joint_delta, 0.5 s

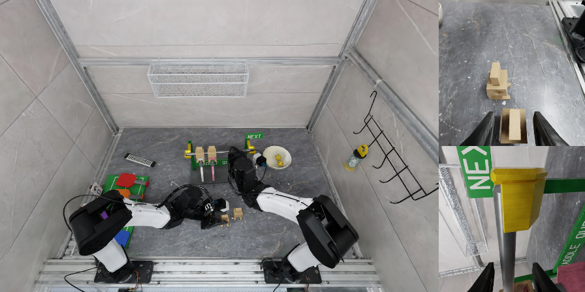R joints 37 86 42 32 25 95, 401 -97 210, 96 19 -20, -19 -3 -98, 43. L joints -51 96 34 26 29 20, 185 -59 70, 6 -86 -51, -100 -7 0, 44. Camera -128 -44 890, 64 0 -77, 0 -100 0

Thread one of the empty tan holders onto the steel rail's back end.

R497510508514501499501 L500500505500500500501
